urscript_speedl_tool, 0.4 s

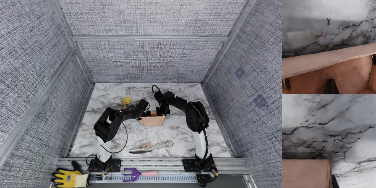R 168 857 467, 0 100 -6, 100 0 1, 4. L 64 862 449, 49 85 18, 87 -50 0, 0. Camera 881, 0 77 64, 100 0 0

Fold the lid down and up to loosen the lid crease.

speedl(in_tool([-0.002, -0.005, -0.003, 0.00, 0.00, -0.01]), a=5) # right
rq_move(255) # right
speedl(in_tool([0.028, 0.012, -0.090, 0.40, -0.15, 0.04]), a=5) # left
rq_move(255) # left
